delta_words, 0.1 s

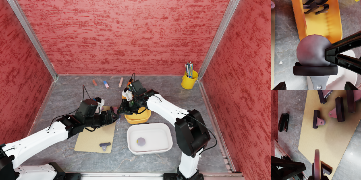R -82 726 438, -71 70 3, 69 69 19, 7. L -121 726 395, 60 67 44, 76 -65 -6, 70. Camera 888, 0 77 63, 100 0 0

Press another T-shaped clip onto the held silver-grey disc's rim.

R right 1 down 1 tipnear 1 close 7 L left 52 down 2 away 23 tipaway 1 cw 8 tipleft 16 open 9
